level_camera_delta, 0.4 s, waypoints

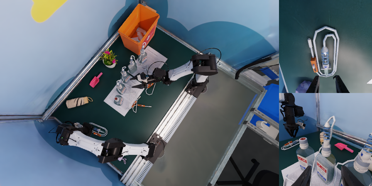R -46 766 207, -98 5 -20, -20 0 98, 48. L -339 869 -109, 13 99 -1, 37 -4 93, 29. Camera 941, 0 98 18, 100 0 0

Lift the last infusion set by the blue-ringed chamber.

R500500500500500500501 L492519503496498501501
